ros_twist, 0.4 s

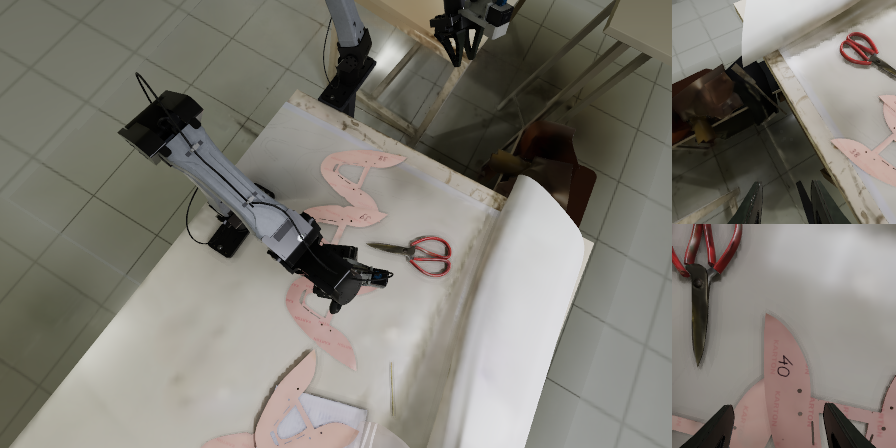R 311 -253 77, 42 21 -89, 35 -93 -5, 64. L 284 241 250, 55 -31 -78, -48 -88 1, 35. Camera 342 -362 787, -16 26 -95, 85 53 0

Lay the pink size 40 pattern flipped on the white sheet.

right_twist: {linear: {x: -0.100, y: -0.081, z: 0.187}, angular: {x: -0.03, y: 0.14, z: -0.23}}
right_gripper: {position: 0.064}
left_twist: {linear: {x: 0.000, y: 0.000, z: 0.000}, angular: {x: 0.00, y: 0.00, z: 0.00}}
left_gripper: {position: 0.036}
